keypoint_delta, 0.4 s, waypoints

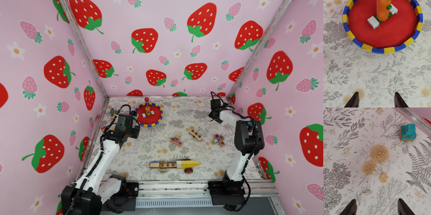R 442 823 580, 44 78 44, 72 -1 -69, 50. L -153 711 409, 16 77 62, 97 0 -25, 43. Camera 904, 1 78 63, 100 -2 0

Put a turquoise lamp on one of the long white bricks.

R561508512502487516509490510 L500500500505500499496500501
